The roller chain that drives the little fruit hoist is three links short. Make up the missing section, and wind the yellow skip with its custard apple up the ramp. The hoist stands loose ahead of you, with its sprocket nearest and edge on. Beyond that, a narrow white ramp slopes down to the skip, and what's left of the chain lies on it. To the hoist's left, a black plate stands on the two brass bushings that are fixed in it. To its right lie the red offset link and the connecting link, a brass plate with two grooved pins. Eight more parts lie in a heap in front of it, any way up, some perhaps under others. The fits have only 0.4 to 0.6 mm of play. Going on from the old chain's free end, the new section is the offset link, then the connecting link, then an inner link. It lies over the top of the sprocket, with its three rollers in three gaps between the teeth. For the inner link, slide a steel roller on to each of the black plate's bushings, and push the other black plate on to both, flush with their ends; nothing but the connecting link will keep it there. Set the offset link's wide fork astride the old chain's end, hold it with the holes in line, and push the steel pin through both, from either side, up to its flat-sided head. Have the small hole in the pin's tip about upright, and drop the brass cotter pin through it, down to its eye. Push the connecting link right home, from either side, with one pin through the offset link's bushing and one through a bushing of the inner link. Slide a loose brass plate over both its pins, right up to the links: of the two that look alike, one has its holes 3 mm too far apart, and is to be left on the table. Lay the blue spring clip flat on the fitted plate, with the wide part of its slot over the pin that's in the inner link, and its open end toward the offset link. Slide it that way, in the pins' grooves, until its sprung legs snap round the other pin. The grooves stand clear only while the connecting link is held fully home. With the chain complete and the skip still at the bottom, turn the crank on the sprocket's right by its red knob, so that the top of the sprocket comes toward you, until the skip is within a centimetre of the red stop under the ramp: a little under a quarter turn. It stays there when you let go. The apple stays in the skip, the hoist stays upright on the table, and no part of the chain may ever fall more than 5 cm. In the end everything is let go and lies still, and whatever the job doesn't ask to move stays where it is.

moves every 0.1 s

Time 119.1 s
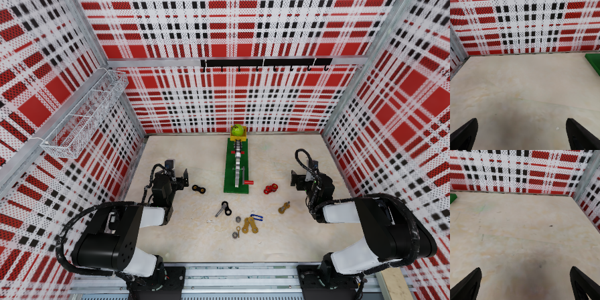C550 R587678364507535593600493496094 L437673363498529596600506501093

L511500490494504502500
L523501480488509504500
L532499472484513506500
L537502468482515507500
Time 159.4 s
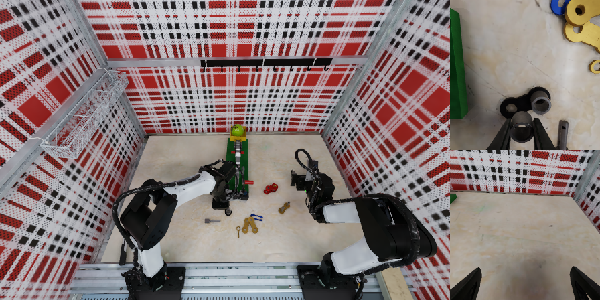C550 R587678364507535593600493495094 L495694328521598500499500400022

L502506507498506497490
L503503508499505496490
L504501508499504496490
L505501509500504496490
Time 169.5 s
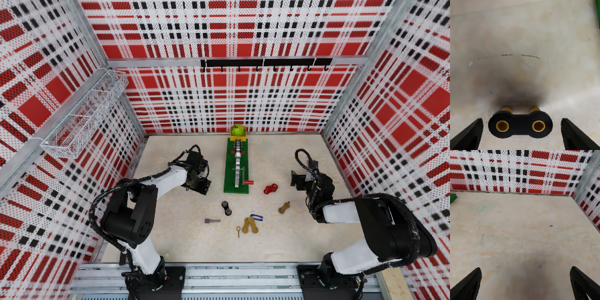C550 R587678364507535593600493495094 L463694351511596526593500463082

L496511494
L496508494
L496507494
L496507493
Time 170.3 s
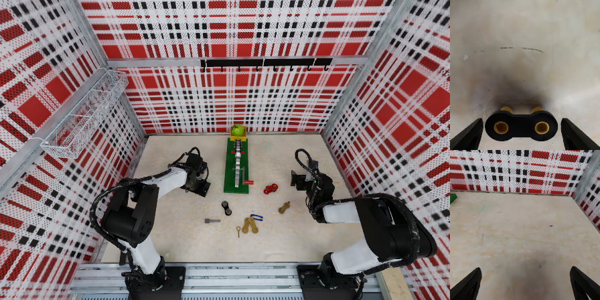C550 R587678364507535593600493495094 L462696349510596524593499464082

hold
hold
hold
L500500500500500500474
L500500500500500500474
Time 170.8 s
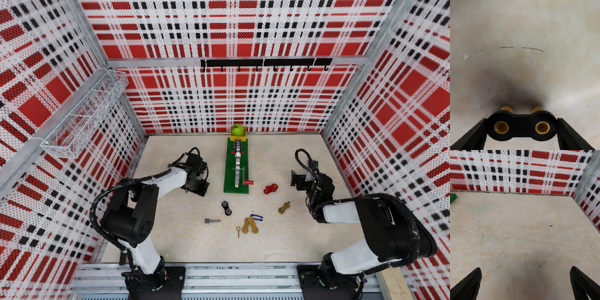C550 R587678364507535593600493495094 L462696349510596524593499464072

L500500500500500500485
L500500500500500500485
L500500500500500500485
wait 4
L500483500
L500466500
L509452495501505498490
L519440493505511496490
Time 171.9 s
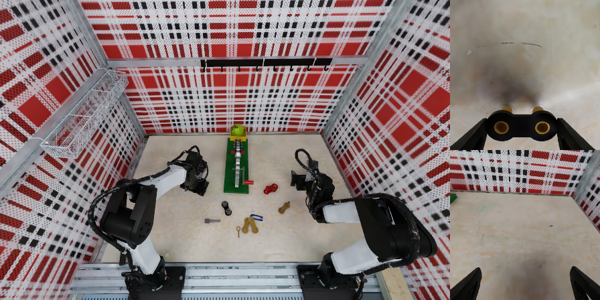C550 R587678364507535593600493495094 L462692348509597522593499462072

L529445487508517494490
L536457480508522492490
L540470477507525491490
L539479475507525491490
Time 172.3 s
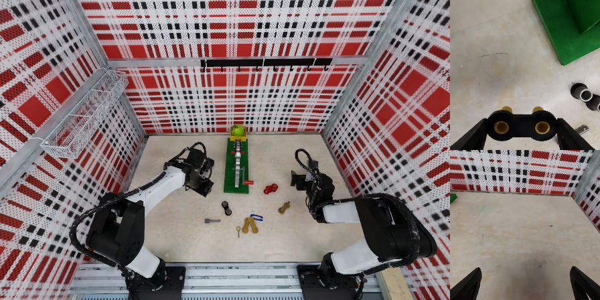C550 R587678364507535593600493495094 L471681343519595526583498445072

L539485475507525491490
L541485478509525490490
L543488481510526489490
L544490483511526488490
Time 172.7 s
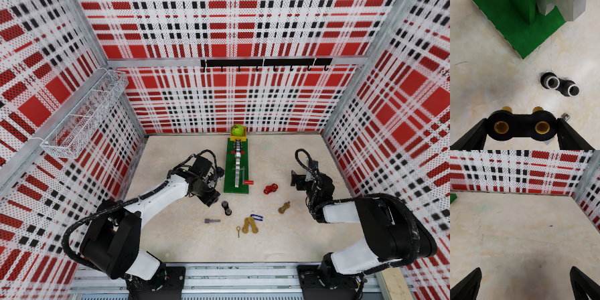C550 R587678364507535593600493495094 L481682334530593522568496426072

L544493484511525488490
L541493486511523488490
L536490491510519488490
L529492496509514489490
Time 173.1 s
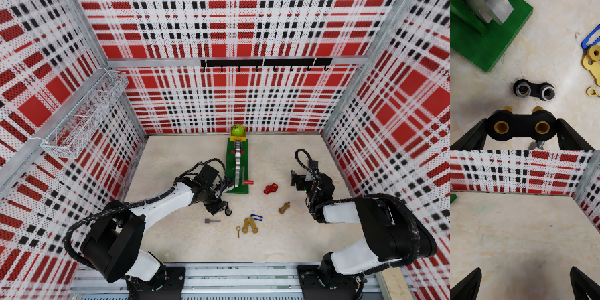C550 R587678364507535593600493495094 L488686329538590519552496415072

L523494499508510490490
L520497500507508492490
L518498499505507493490
L517497501505506493490
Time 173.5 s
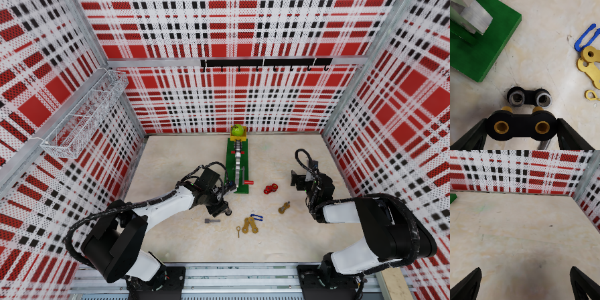C550 R587678364507535593600493495094 L492688328543588521546498411072

L516499500504506493490
L515501499503505494490
L515501498502505494490
L515500499502505494490
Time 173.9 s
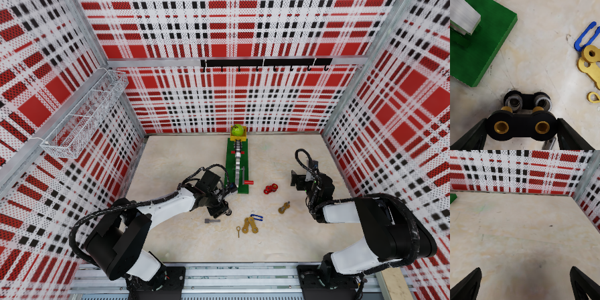C550 R587678364507535593600493495094 L493690328545587520544499410072

L514497499502505495490
L513494500502504495490
L512494499502503495490
L511494499501503495490
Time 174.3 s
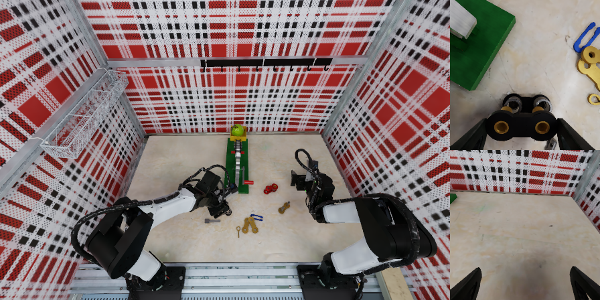C550 R587678364507535593600493495094 L493691328546587521543499410072

L510494499501503496490
L510494498501503496490
L509494499501502496490
L506495500501502497490
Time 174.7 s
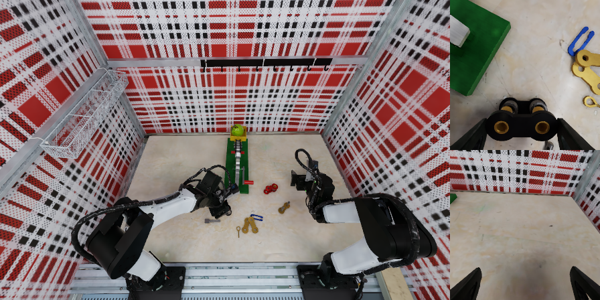C550 R587678364507535593600493495094 L495690327548586520541499409072

L503496501
L501497501
L500498501
L500498502
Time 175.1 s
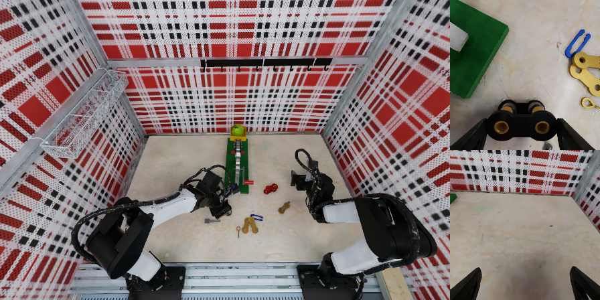C550 R587678364507535593600493495094 L496690327549585520540498408072

L500498502
L500498502
L500498501
L500498501
L500498501
L500498501
L500498501
L500498501
L500498501
hold
L500498501
L500498501
hold
L501500501500497500490
L501501501500495500490
L500502501500494500490
L498503501500495500490
L497504500500496500490
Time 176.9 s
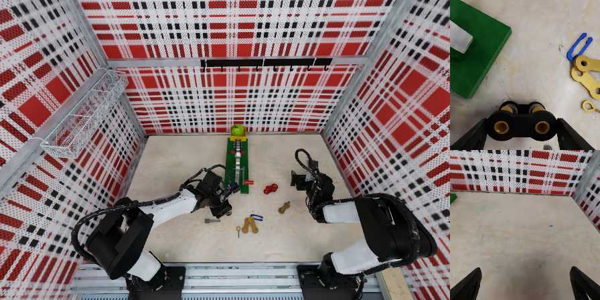C550 R587678364507535593600493495094 L496689328549585521542498409072

L495506499499497501490
L493507498499497501490
L492508497499497501490
L493508496
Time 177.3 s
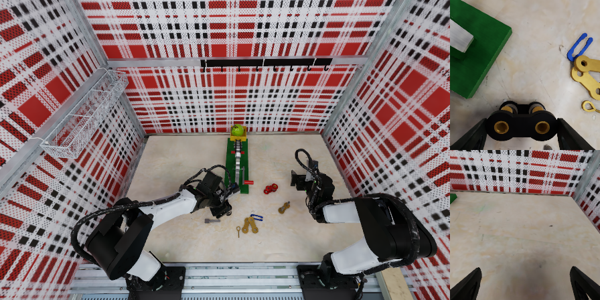C550 R587678364507535593600493495094 L496690327549584521542498409072

L494507497
L495505498
L495505499
L496505499
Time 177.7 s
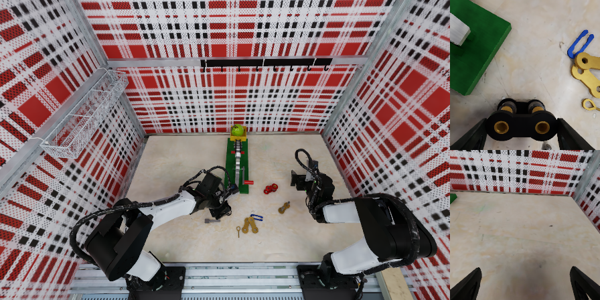C550 R587678364507535593600493495094 L496691327549585522543498410072

L497503500
L498502501
hold
hold
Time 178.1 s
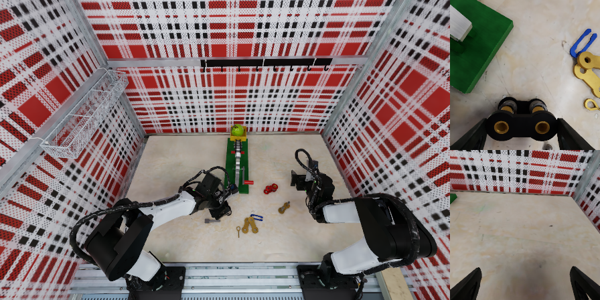C550 R587678364507535593600493495094 L495691327548585522544498410072

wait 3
L501501498498500503490
L501501497497501505490
L502501498494501511490
L503501499492501515490
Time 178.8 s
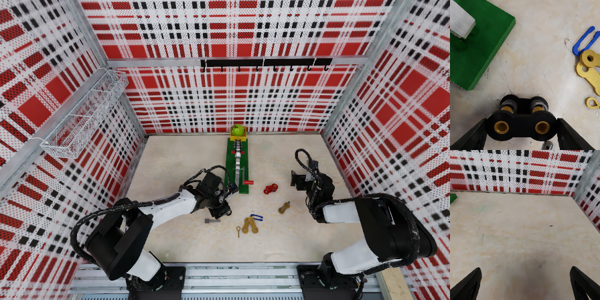C550 R587678364507535593600493495094 L495690328544587521545499411072

L505503499491501518490
L502507494489501519490
L497511491489500518490
L495512491490500516490
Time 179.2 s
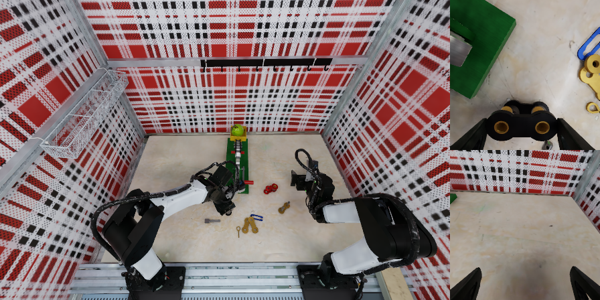C550 R587678364507535593600493495094 L497690329532593516545500411072

L494511491492501512490
L495510492494503509490
L497509494496504506490
L497510494496504505490
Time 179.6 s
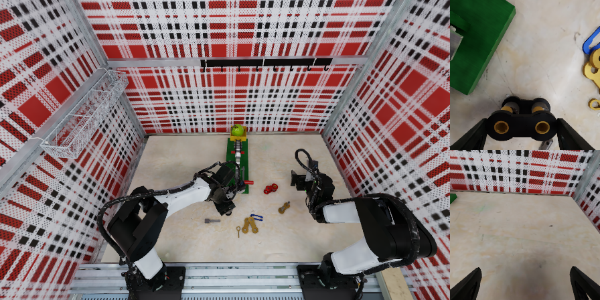C550 R587678364507535593600493495094 L496691329528595513545499411072

L497511495496505505490
L497513495496505505490
L498513494496505505490
L498513494496504505490
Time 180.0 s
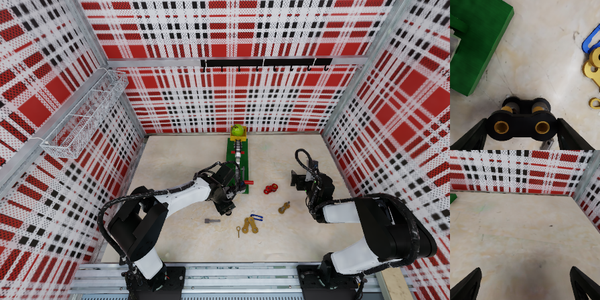C550 R587678364507535593600493495094 L496691329528595513543500410072

L498512494496504504490
L498513494496504504490
L498513494496503504490
L498513494496503504490
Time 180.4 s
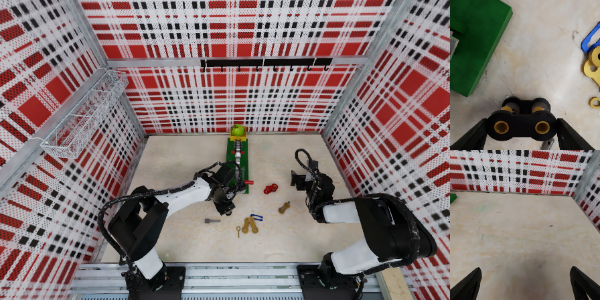C550 R587678364507535593600493495094 L497691329528595513542500409072

L498512494496502504490
L498512494496502504490
L498512494496502504490
L497512494496502504490
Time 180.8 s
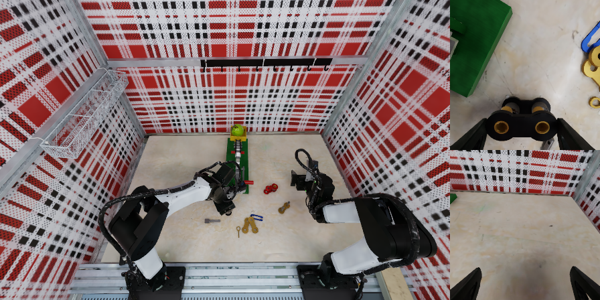C550 R587678364507535593600493495094 L497691329527595513542500409072

L497512494496502504490
L499502496499501499490
L500491499502501495490
L500491497504501489490
L499492495505502484490
L501493495506503481490
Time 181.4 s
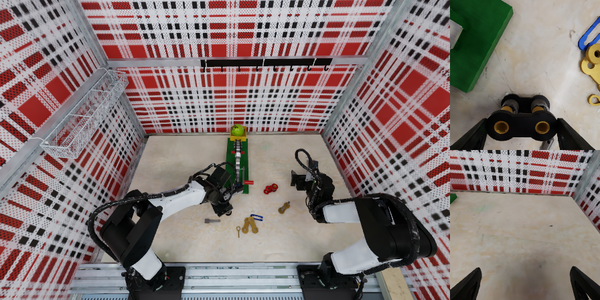C550 R587678364507535593600493495094 L495691328535592516543499410072

L504495497507504480490
L507495498505504484490
L508495499503503490490
L508495499502503494490
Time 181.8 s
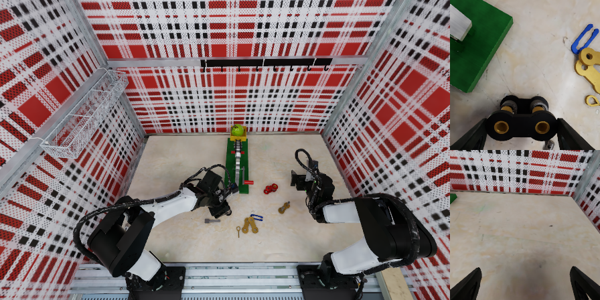C550 R587678364507535593600493495094 L494691327546587519542498409072

L507495499502503496490
L506496498501503496490
L506495498501503497490
L505495498501503497490
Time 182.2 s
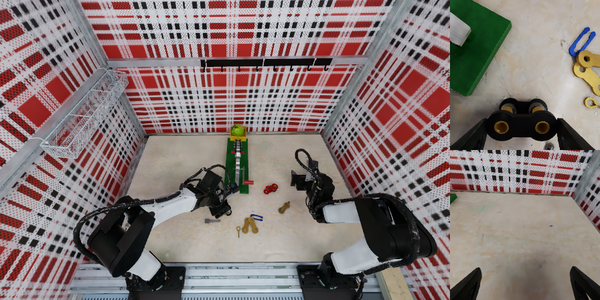C550 R587678364507535593600493495094 L495691328548586519541497409072

L503496499
L502497499
L501497499
L501498500
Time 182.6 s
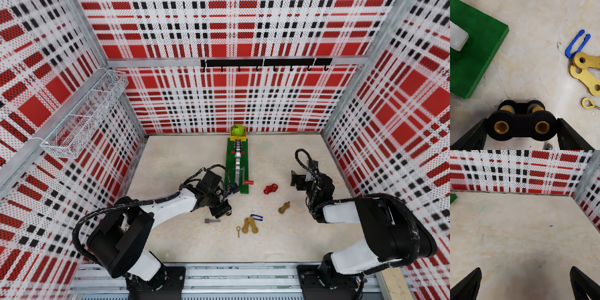C550 R587678364507535593600493495094 L496690327550585519540497408072

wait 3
L499501501500499501490
L498502501500498501490
L497503501
L496503501
L496504501
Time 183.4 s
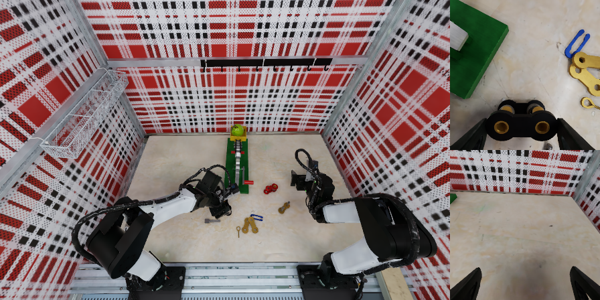C550 R587678364507535593600493495094 L496690327550585519540497408072

L496503500
L496503500
L496503501
L496502501500498502490
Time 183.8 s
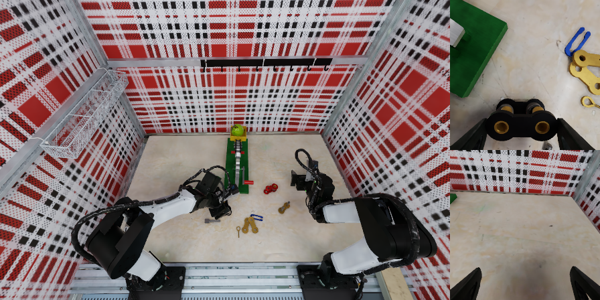C550 R587678364507535593600493495094 L496691327550585519540497408072

L496503500
L496504499499499504490
L496505499498499505490
L495505499498499505490
L495504500498498505490
L495504500498498505490
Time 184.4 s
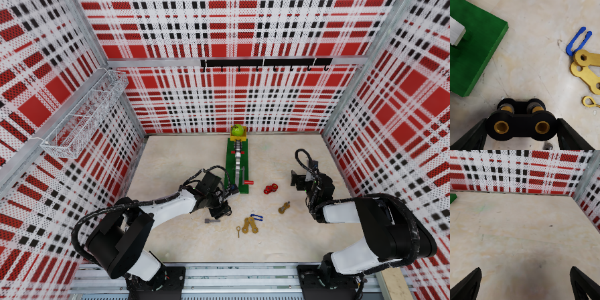C550 R587678364507535593600493495094 L495691327549585519540498408072

L495504499498499504490
L496504499498499504490
L497503500498499503490
L498503500
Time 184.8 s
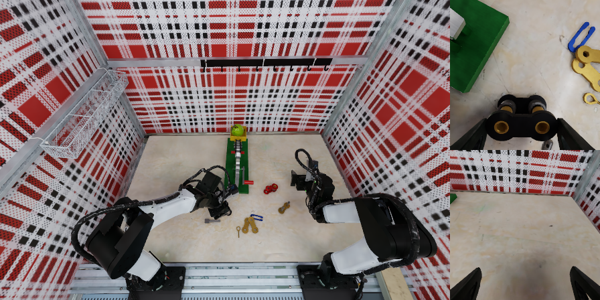C550 R587678364507535593600493495094 L494691327547586519541498409072

L500503500
L500503500
L501502501
hold
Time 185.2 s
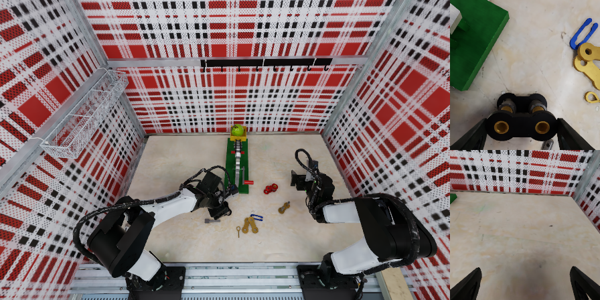C550 R587678364507535593600493495094 L494692326546587518541497409072

hold
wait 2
L502500501499501505490
L502501501496502510490
L502502501495502513490
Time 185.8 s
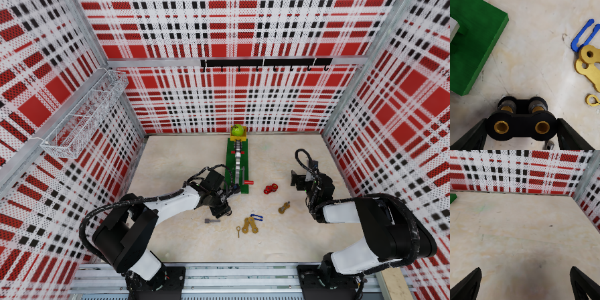C550 R587678364507535593600493495094 L496692328542589516540498408072

L499503499495501513490
L495506496495500513490
L493507494494499513490
L492508494494499512490
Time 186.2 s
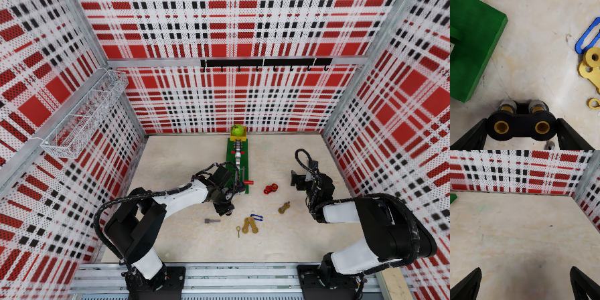C550 R587678364507535593600493495094 L497691329533593513539499408072

L492509494494499512490
L492509493494499510490
L493508494496499508490
L494505495497498505490
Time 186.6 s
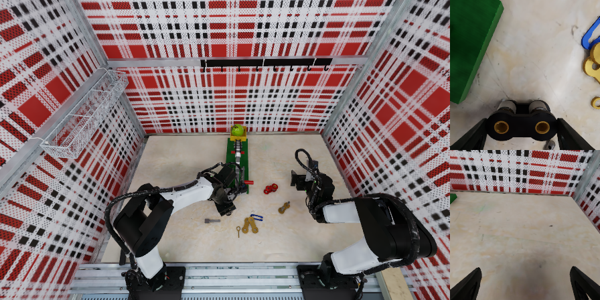C550 R587678364507535593600493495094 L497693328526596510539499408072

L495505496498498503490
L495504496498499503490
L496503497498499502490
L496502497
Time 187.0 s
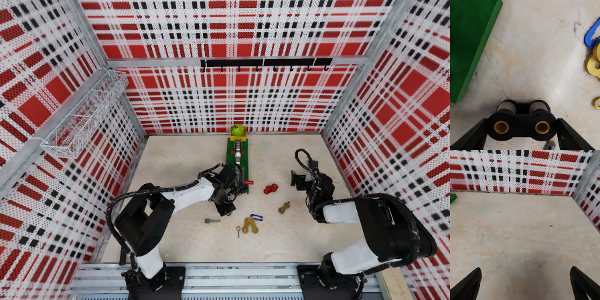C550 R587678364507535593600493495094 L497694328525596509539499408072

L496501497
L496501497
L496501497
L497501497
L497501498
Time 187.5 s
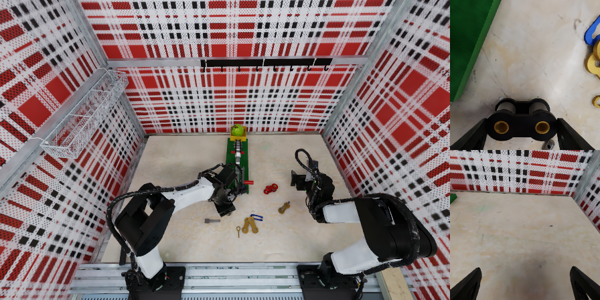C550 R587678364507535593600493495094 L496695328524597508539498408072

L498500499
hold
hold
hold
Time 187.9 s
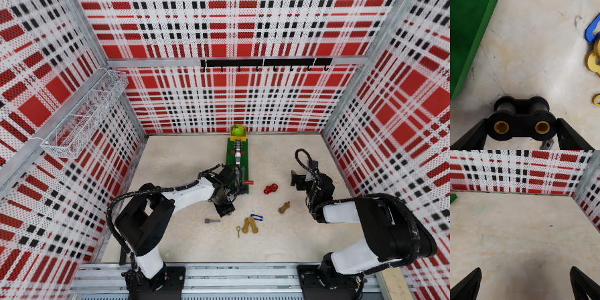C550 R587678364507535593600493495094 L496695327523597508540498408072

hold
hold
L500500502
L500501503502500498490
L500501503
L500501502
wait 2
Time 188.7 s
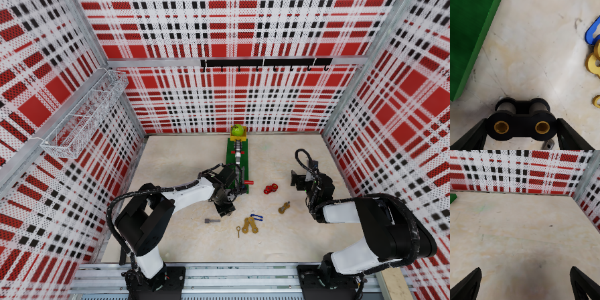C550 R587678364507535593600493495094 L496695328524597509540498408072

hold
hold
L499502500
hold
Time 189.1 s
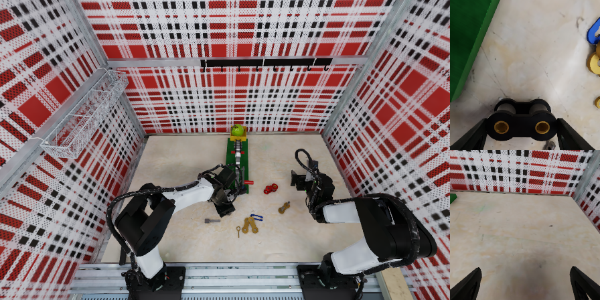C550 R587678364507535593600493495094 L496695328524597509540499408072

L500500501
L500501500
L500501500
hold
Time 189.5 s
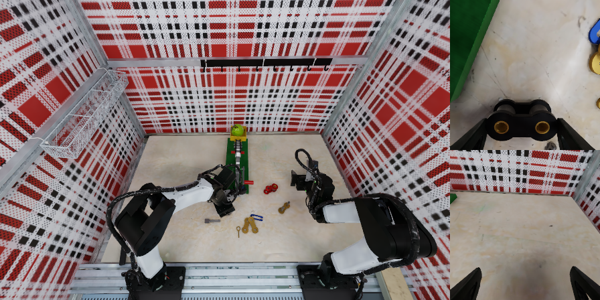C550 R587678364507535593600493495094 L496696328525596509540499408072

L500501500
L500502500
hold
hold
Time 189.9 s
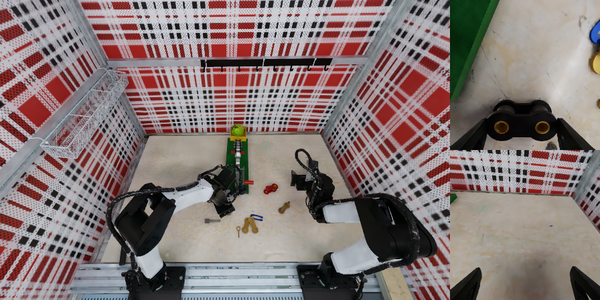C550 R587678364507535593600493495094 L496696328525596510540499408072

hold
hold
hold
hold
hold
L500502500
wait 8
L500501499500500500514
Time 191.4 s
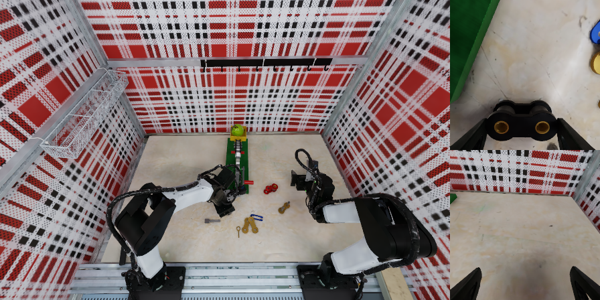C550 R587678364507535593600493495094 L496696328525596510540499408072

L500501499500500500510
L500501499500500500508
L499501498
L498501497
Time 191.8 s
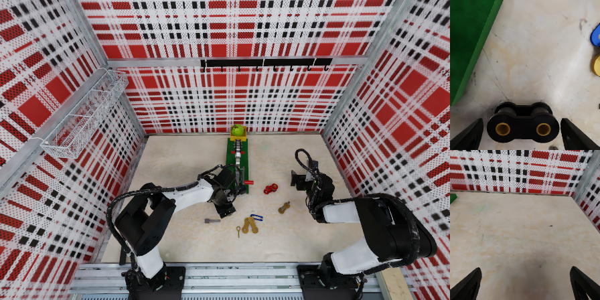C550 R587678364507535593600493495094 L496696328526596511540500408082

L498501497
L499501498
hold
hold
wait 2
